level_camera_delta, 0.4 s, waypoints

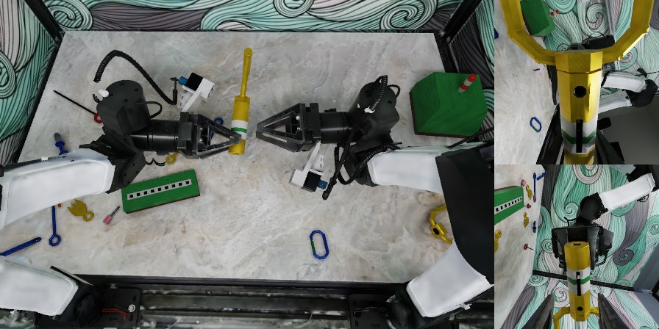R 24 492 296, -100 -2 -5, 4 -96 -27, 42. L -32 492 278, 100 6 -4, 5 -95 -31, 28. Camera 698, -2 91 42, 100 2 0

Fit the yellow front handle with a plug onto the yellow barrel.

R503477509510507504499 L501486497506502498472
